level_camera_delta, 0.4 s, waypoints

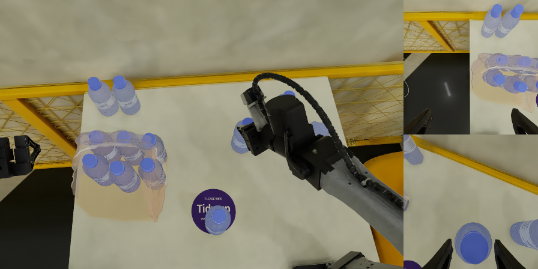R 118 664 309, -36 71 60, 86 0 51, 51. L -354 512 183, -2 88 48, 100 -2 7, 93. Camera 821, 0 92 39, 100 0 0

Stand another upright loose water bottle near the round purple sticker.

R497507507501501500501 L500500500
